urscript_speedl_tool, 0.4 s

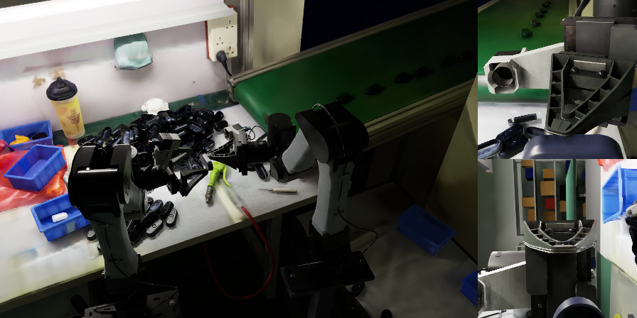R -72 758 874, -100 1 -9, 1 100 -3, 1. L -111 764 855, 88 1 48, 48 0 -88, 88. Camera 935, 0 66 75, 100 0 0

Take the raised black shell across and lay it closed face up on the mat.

speedl(in_tool([0.000, 0.000, 0.000, 0.00, 0.00, 0.00]), a=5) # right
rq_move(255) # right
speedl(in_tool([-0.004, 0.012, 0.025, 0.00, 0.00, 0.00]), a=5) # left
rq_move(12) # left
